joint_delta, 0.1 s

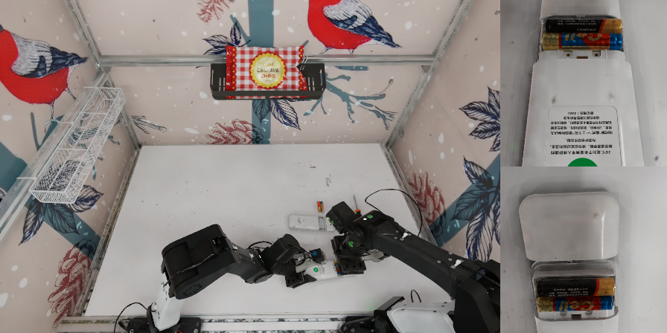R joints 29 74 45 -60 0 116, 170 -213 66, 1 1 -100, -100 -5 -1, 57. L joints -63 113 47 27 18 13, 165 -127 17, 6 -79 -60, -100 -9 1, 54. Camera -126 70 885, 64 -1 -77, -1 -100 0

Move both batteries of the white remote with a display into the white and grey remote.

R487523467551501459501 L500500500500500500488
